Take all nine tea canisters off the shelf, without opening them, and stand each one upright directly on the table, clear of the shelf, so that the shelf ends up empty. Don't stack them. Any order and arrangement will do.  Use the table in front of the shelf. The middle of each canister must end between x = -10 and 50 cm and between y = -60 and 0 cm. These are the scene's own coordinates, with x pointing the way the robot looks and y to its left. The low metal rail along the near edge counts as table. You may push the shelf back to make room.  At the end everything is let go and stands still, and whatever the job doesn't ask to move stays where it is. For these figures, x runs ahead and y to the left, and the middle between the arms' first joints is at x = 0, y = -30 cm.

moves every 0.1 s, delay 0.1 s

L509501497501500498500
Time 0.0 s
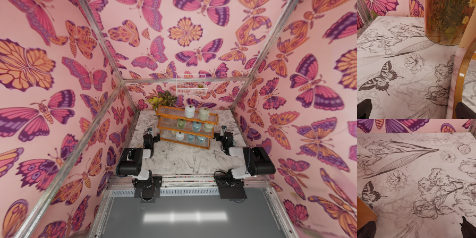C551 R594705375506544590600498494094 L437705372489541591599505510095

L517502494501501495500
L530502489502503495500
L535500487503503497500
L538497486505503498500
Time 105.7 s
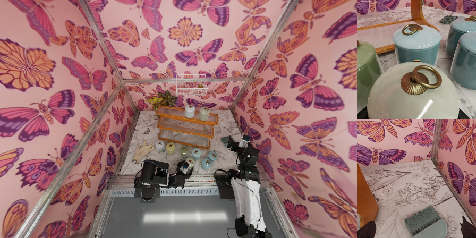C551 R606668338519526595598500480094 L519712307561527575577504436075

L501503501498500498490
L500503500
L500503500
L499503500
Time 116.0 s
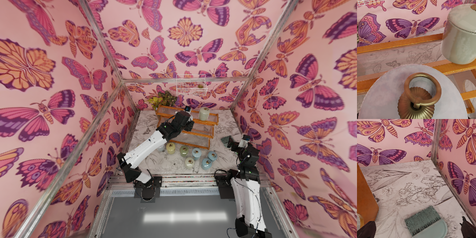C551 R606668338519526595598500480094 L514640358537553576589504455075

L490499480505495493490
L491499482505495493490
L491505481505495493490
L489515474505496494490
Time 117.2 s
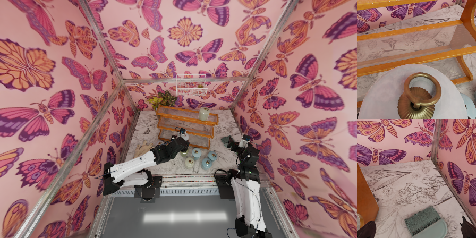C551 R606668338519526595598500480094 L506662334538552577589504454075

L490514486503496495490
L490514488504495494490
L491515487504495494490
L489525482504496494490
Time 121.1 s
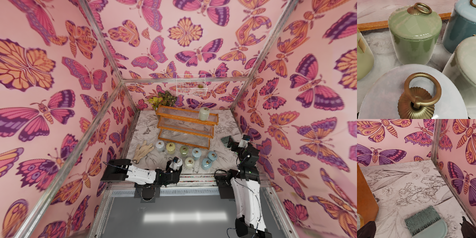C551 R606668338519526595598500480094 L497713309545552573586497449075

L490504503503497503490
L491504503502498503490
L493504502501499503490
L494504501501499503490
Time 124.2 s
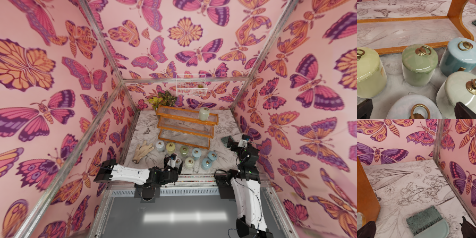C551 R604668338516527595599500483094 L495694311544544579589494454093

R489485507499498500500 L478484514501496508500
R482480510499497500500 L472489518500495509500
R476475513498495501500 L468487522499494508500
R486481509 L477488515498497506500
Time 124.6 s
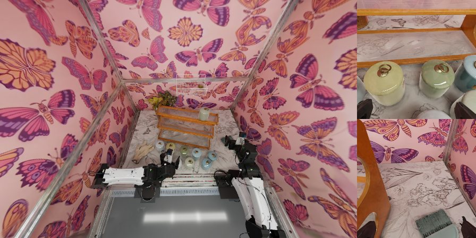C551 R597664341508529595600499492094 L487687318535542584593497463093

R488483509498501501500 L478490513498499505500
R484483509498502501500 L476493513497498506500
R476479512497500501500 L469492517498496505500
R484483509498502501500 L479492510498499504500
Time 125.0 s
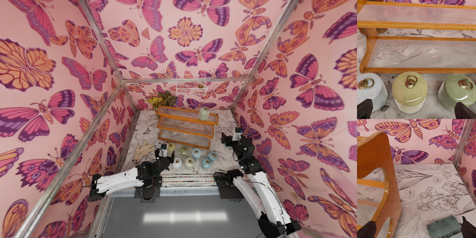C551 R589659345502531595600499498094 L477681325525542587596497473093

R486483509498505501500 L480493508498500504500
R482482510498505501500 L477493507499500503500
R474478512498503501500 L471491510500498502500
R473479513498504501500 L471490508501498501500
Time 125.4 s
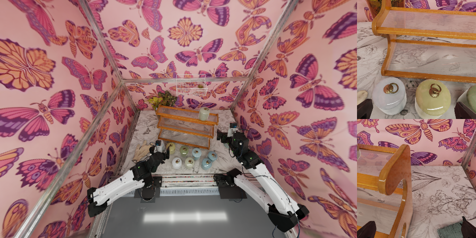C551 R580653349499534594600500502094 L466678330516541590599498484093

R474480512498506500500 L475491506500500502500
R473480512498506500500 L479492505501501502500
R473481512499506501500 L480491503502501501500
R473482512499507501500 L482490502503501501500
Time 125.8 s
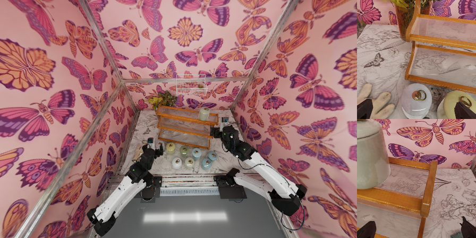C551 R567648354498537593600499503094 L453676333504540592600500496093

R473484511500506501500 L482489503504501500500
R472482512501506501500 L481489503505500500500
R472485512501505500500 L479487503506499500500
R475488511501504500500 L484487503507501500500
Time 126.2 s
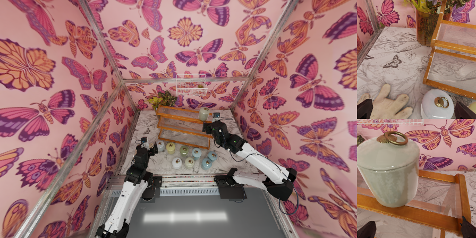C551 R554643359499538593600499502094 L442674334492537593600500508093

R484492507501504500500 L488487503507501501500
R493494504501504500500 L492488503507502501500
R497494502501504500500 L494490504507502501500
R498494502501503499500 L494492504506501501500
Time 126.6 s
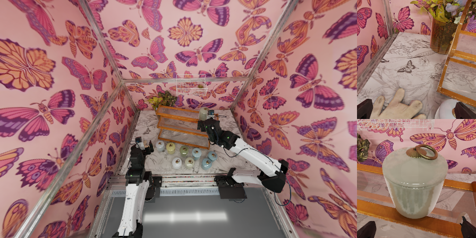C551 R548641361499537593600500501094 L433671334483533593598500518093

R498496502 L496493504505502501500
R499498502 L499494503505503501500
R500498501 L499494503504503501500
R501497501 L500495503504503501500
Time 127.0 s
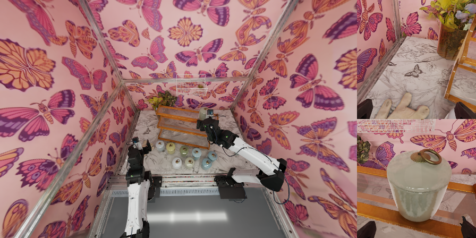C551 R546641362500537593600499500094 L429670334478530593597500523093

R501497500 L499495503504503501500
R501497500 L499495504504502501500
R501498500 L501496504503503501500
R501498500 L505497504503505501500
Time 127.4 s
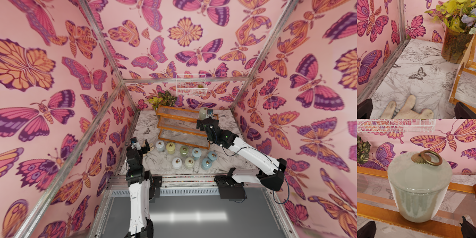C551 R546641362500537593600499500094 L426669334475527593597500526093

R501498500 L505499504502505501500
R501498500 L506500504502505501500
R502498500 L507500504502505501500
R502498500 L507500503502505500500
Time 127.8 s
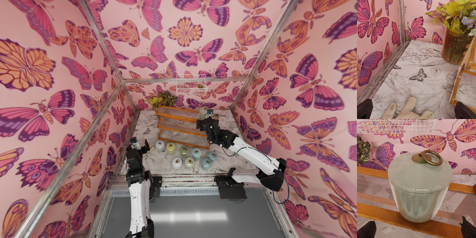C551 R546640362500537593600499500094 L426668334475527593597500526093

L506499503502505500500
L506498503502504500500
L507498503502505500500
L506498503502504501500
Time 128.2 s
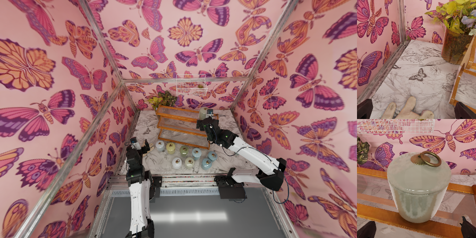C551 R546640362501537593600499499094 L426669334475527593597500526093

L506498503502504501500
L506498503502504501500
L506498503502504500500
L505498503502504500500
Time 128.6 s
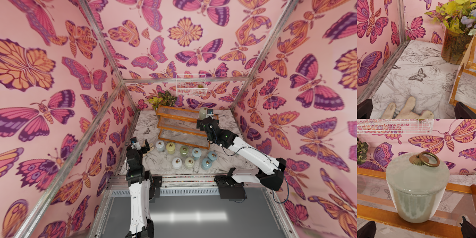C551 R547640362502537593600498498094 L426669334475527593597500526093

L506498503502504500500
R499496513 L506498503502504500500
R498493525500500501500 L506498503502504500500
R497494524 L505498503502504500500
R498497525 L505498503502504500500
R497497522501496501500 L506499503502504500500
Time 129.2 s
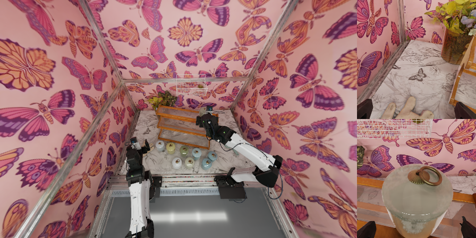C551 R547639368504537593600499496094 L426668334475527593597500526093

R497496524501496501500 L506498503502504500500
R497496520501496501500 L506498503502504500500
R495495517501496501500 L505499503502504500500
R495496515501497501500 L505499503502504500500
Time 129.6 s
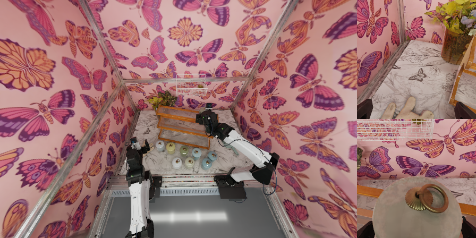C551 R547639374504538592600499497094 L426668334475527593597500526093

R496496513502497501500 L506499503501504500500
R497497509502497501464 L506499503501504500500
R498497506501497501464 L506499503501504500500
R498497504501498501482 L505499502501504500500
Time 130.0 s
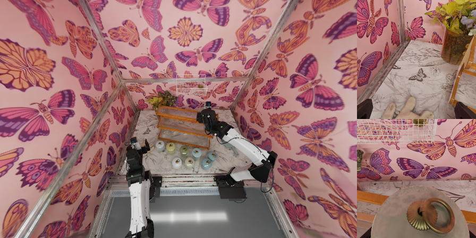C551 R546639377503537593600499497076 L426668334475527593597500526093

R498498503501498501484 L505499502501504500500
R498498503501498501484 L506499503501504500500
R498498503501498501484 L506499503501504500500
R498491503503498501490 L506499503501504500500
R498484501504498501490 L506499502501504500500
R498485501504498501490 L505499502501504500500
R499485501504498502490 L505499502501504500500
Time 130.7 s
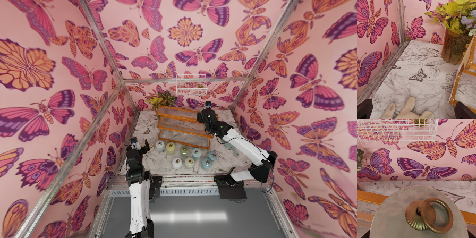C551 R546639377503538593600498498075 L426668334475527593597500526093

R499485502504499502490 L506499503501504500500
R499485502504499502490 L506499503501504500500
R499485502504499503490 L506499503501504500500
R499485501504499503490 L506499502501504500500
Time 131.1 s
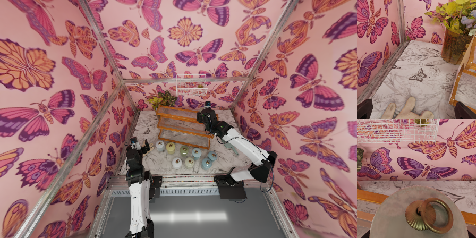C551 R546639377502538593600497498075 L426668334475527593597500526093

R499485501504499503490 L506499502501504500500
R499485501505499503490 L505499502502504500500
R500485501505499503490 L505499502501504500500
R500485502505499503490 L506499503501504500500
R499485502505499503490 L506499503501504500500
R500485502505499503490 L506499503501504500500
R500485501505499503490 L505499502501504500500
R500477500505500503490 L506499502501504500500
R500469499506500503490 L506499503501504500500
R497466492506499504490 L506499503501504500500
R497468485507499504490 L506499502501504500500
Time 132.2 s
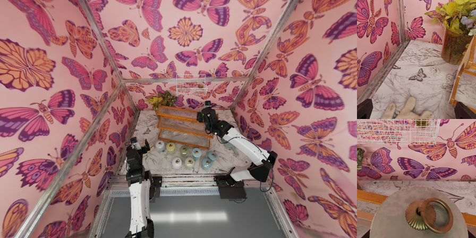C551 R546636377502538593600497499075 L426668334475527593597500526093

R486477475506496503490 L505499502501504500500
R480480468506494503490 L505499502501504500500
R479479465506494504490 L506499503501504500500
R480483467506495505490 L506499503501504500500
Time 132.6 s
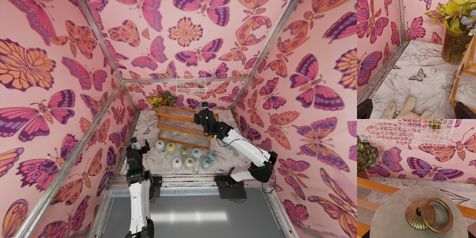C551 R538634370495537593600496507075 L426668334475527593597500526093

R480489470506496505490 L506499503501504500500
R479495472505496505490 L506499502501504500500
R477499474505495505490 L505499502501504500500
R476498476505496507490 L506499502501504500500
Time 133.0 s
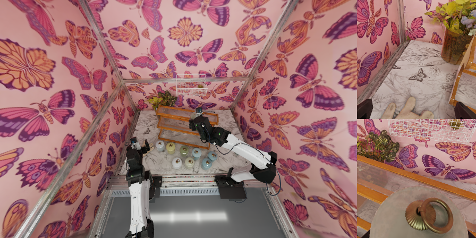C551 R527636359486537592598494518075 L426668334475527593597500526093

R475498478506496508490 L506499503501504500500
R474499480506496508490 L506499503501504500500
R472503482505496508490 L505499502501504500500
R471506483504496508490 L505499502501504500500
